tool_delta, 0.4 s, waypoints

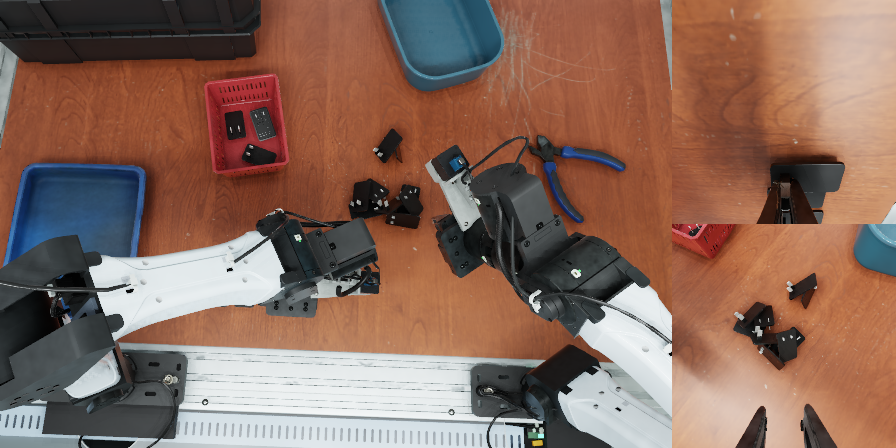R 159 723 206, -32 82 48, 84 0 55, 26. L -47 826 135, -4 99 11, -5 10 -99, 5. Camera 855, 2 96 26, 100 -2 0

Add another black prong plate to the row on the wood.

R500500500500500500499 L503497501500501499495
